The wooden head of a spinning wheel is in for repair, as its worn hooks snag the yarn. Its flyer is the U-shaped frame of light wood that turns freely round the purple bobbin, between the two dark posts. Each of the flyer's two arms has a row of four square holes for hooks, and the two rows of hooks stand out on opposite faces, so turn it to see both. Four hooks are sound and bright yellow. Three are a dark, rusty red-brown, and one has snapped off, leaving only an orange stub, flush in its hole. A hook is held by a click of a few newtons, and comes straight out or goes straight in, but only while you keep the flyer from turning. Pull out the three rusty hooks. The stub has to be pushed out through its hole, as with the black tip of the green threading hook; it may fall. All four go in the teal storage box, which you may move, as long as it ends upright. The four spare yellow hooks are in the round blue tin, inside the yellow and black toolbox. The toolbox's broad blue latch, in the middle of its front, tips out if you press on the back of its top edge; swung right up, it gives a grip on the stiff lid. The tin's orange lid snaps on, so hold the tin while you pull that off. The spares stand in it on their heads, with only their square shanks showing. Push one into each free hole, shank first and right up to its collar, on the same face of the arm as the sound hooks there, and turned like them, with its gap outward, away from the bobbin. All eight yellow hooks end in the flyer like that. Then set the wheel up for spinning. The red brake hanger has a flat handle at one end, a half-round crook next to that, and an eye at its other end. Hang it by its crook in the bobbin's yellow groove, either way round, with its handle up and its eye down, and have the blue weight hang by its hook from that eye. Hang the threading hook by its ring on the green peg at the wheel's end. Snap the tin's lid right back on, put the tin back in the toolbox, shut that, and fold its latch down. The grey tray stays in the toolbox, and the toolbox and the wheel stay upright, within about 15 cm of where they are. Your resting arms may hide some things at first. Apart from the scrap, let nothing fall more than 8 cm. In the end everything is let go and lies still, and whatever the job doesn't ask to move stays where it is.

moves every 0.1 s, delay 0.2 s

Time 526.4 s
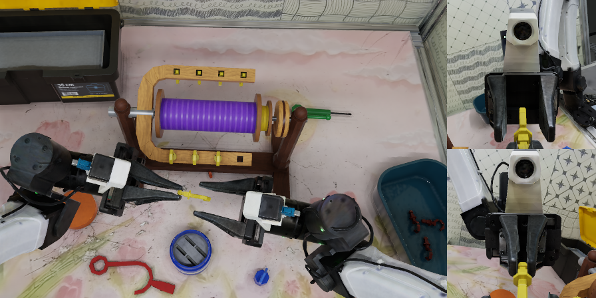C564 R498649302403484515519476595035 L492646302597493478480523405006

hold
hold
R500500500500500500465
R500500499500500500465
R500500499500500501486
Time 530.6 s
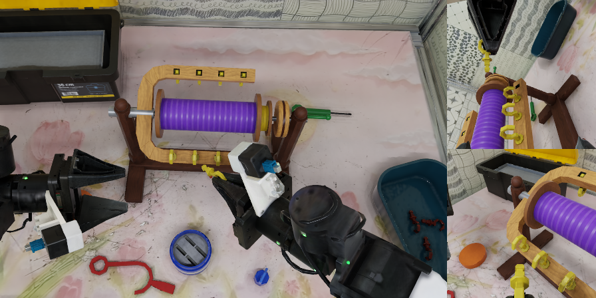C564 R505646309432536564571513569004 L470655306599509510496590456065

R516504507481521489497 L493513514526491503500
R517504506481521489497 L494512516527491503500
R517505504481521488497 L494511518527490503500
R517505502481520488497 L495512521527490503500
R518504501482520488497 L496513524527490503500
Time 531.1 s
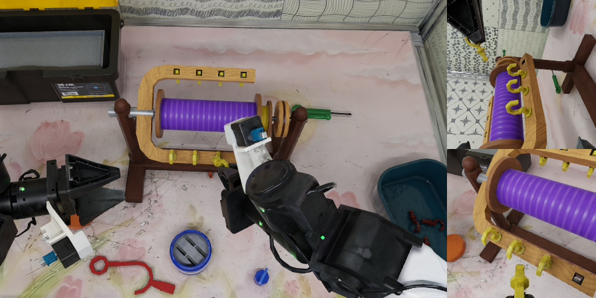C564 R508646313454558567587517546004 L467659311597508523495599488065

R519504501482520488497 L497511526528490503500
R520504500481520488497 L499509527528490503500
R520504500481520488497 L500508526529490503500
R521505500482519487497 L508505523524491502500
R522506499483518488497 L515502517518494502500
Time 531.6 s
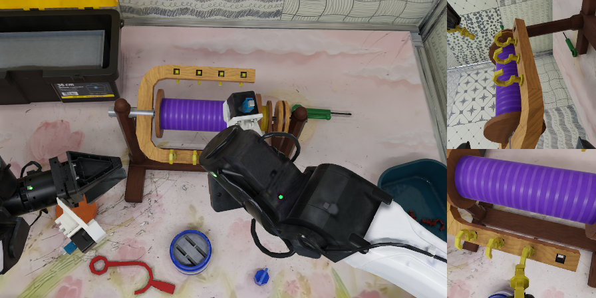C564 R509646315475577559597514522004 L466664321594502535491598518065

R522506498485515489497 L517499512512495501500
R520509498488511490497 L514498512507496501500
R517511499491507492497 L511500512504496500500
R514512499493504494497 L509503510501497500500
R510511501494503495497 L508506508
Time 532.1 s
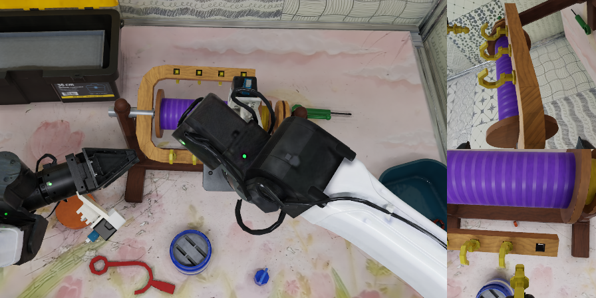C564 R512647317494587549600506502004 L472664326592497539488592536065

R508510501495502496497 L508506507
R507512502495502495497 L508505506
R506512502495502495497 L508506506
R506511501495501496497 L507507505
R506508500496501496497 L505507505
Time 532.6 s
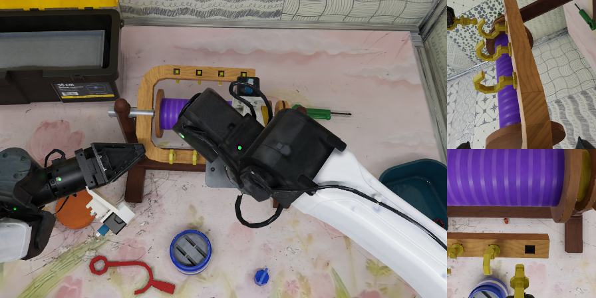C564 R513650318498589545600503498004 L475663328592496540488592538065

R506505499497500497497 L503507504
R506504498497500497497 L501507503
R506504498497500497497 L501508502
R506504498497500497497 L502508502
R505504498497500497497 L502508502
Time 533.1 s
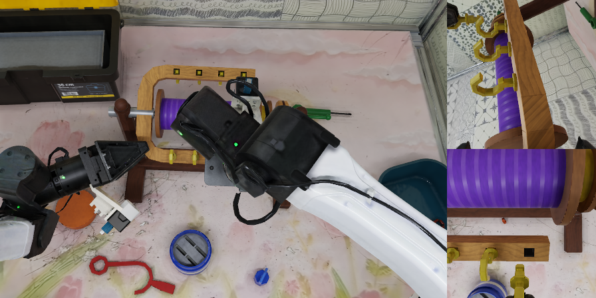C564 R513652319499590544600502497004 L476663329592496540487592538065

R504503498498500497497 L501507501
R502502499 L501504501
L500502500
hold
R500498501
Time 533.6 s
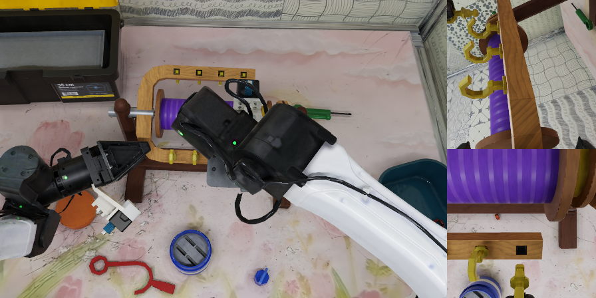C564 R515653318502591541600499497004 L476665329591497541487592536065

R500498501
R499498501
R499498501
R499498501
hold
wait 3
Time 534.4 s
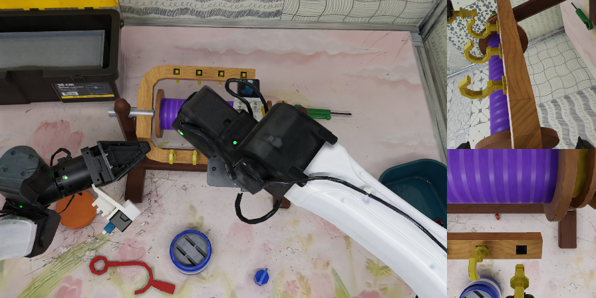C564 R515653318502591542600499497004 L476665329591497541487592536065

R501503501 L500501499500500500460
R502506502 L500500499500500500460
R502506502 L500501499500500500460
R502509503 L500501499499500500473
R502509503 L500500499500500500483
R502508503 L500501499500500500483
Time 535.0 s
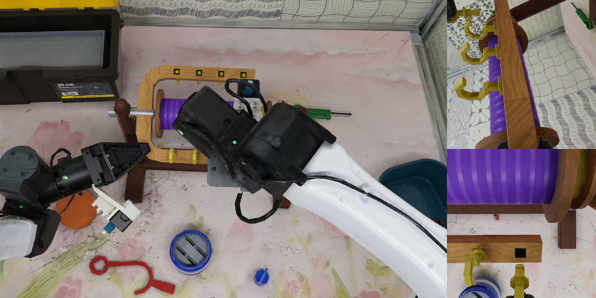C564 R515654319503591541600499497004 L476665329591497541487592536018

R501507503 L500500499500500500483
R500506503
R500505502
R501503501
hold
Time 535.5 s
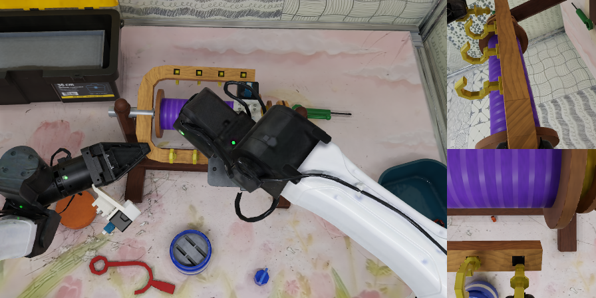C564 R515657320504591541600498496004 L476665329591497541487592536018

hold
hold
hold
hold
R500497500
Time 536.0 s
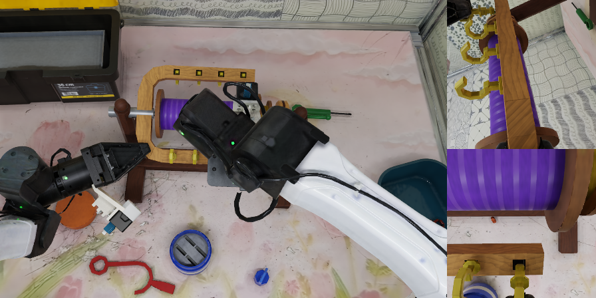C564 R515658320504591541600498497004 L476665329591497541487592536018

R500496500
R500498500
hold
hold
hold
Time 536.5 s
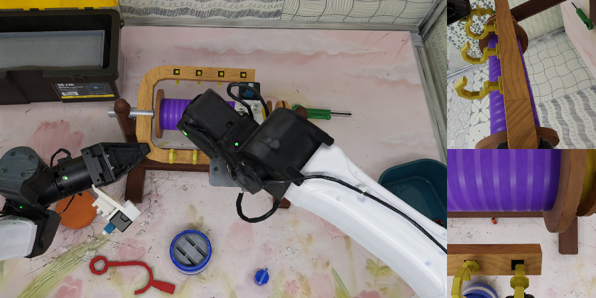C564 R516657320502591542600499497004 L476665329591497541487592536018

R499503499
R499505500499500499497
R499507500
R498507501498500498497
R498509502499500499497
R499510503
R499511504
R500512504499500500497
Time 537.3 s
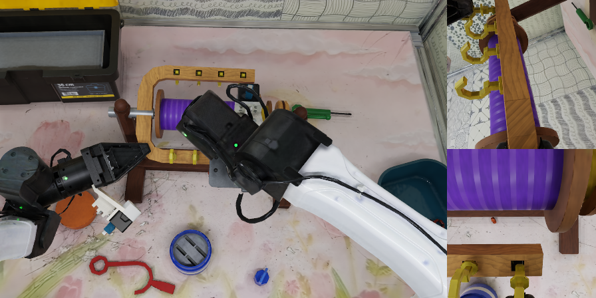C564 R516659320502591542600499497004 L476665329591497541487592536018

R501512504
R501510503500500500497
R501507502
R501505501
R501504501
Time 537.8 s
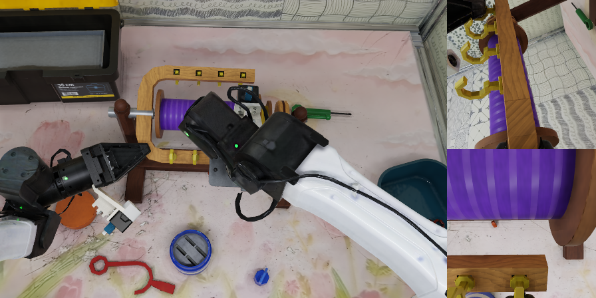C564 R515662322501591542600500497004 L476665329591497541487592536018

R501504501
R501504501
R501504501
R501504500
R501504501
R501504500
R501504500
R501504500
R500504500
R500503500
R501503500
R500503500
R500503500
R500503500
R501503500
R500503500
R500503500
R500503500
R501503500499500499527 L500500501500500500540
R500503500499500499527 L500500501500500500540
R500501500500500499519 L500500501500500500540
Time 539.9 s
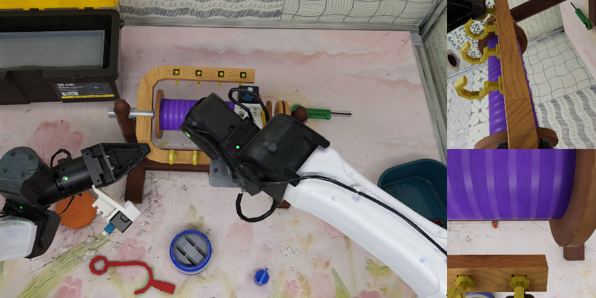C564 R516662322501591542600500497008 L476665329591497541486592536022

R497493500 L500499501500500500533
R497491499502499502500 L500499501500500500527
R498491500502499502500 L500499501500500500512
R499491500502500502500 L500498501
R499491501502500502500 L500498501
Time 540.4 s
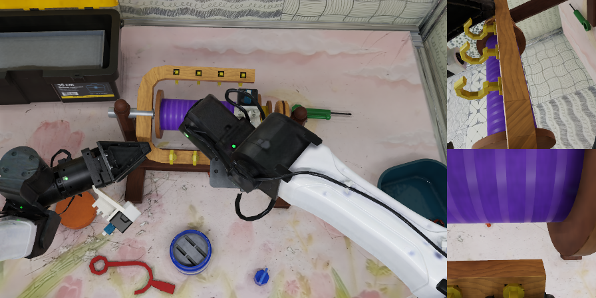C564 R516665322504592540600497496030 L476666329591498541486593535087

R499491501502500502500 L500498501
R499487498 L500496502499498499500
R500484494 L500494503496495497500
R501484493 L500493502495495497500
R501487492 L500496502495495497500
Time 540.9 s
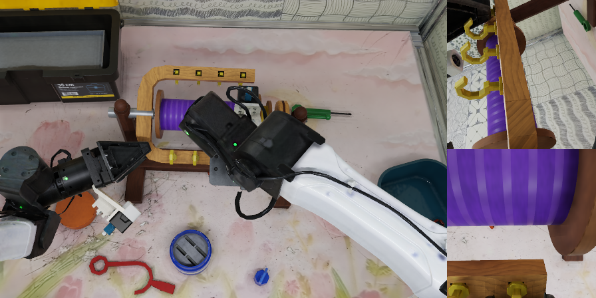C564 R516663322502591541600499496030 L476665329591498542486593535087

R502491493 L499500502494495498500
R502493493 L500502502493495498500
R502493493 L500502502493495498500
R502493493 L499502501493495497500
R501492493 L499503501492494497500
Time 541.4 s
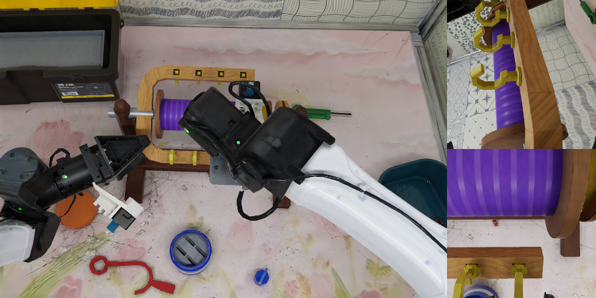C564 R516658321501591542600500497030 L476662330589496546488594531087

R501492493 L499503501492494497500
R501489492 L499501502491493497500
R502487491 L498500503490492496500
R510492482505496500500 L498498504486488494500
R518501474510492501500 L498496505482485492500
